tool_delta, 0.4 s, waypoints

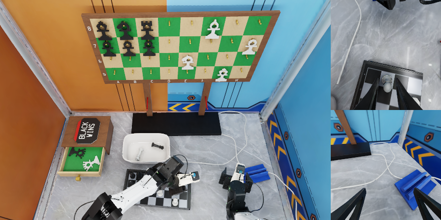R 324 1049 362, 30 39 87, 95 -6 -30, 94. L 77 1060 304, 55 84 7, 13 0 -99, 36. Camera 1129, -1 82 57, 100 1 0

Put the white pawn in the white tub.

R500500500 L500501499499500500489
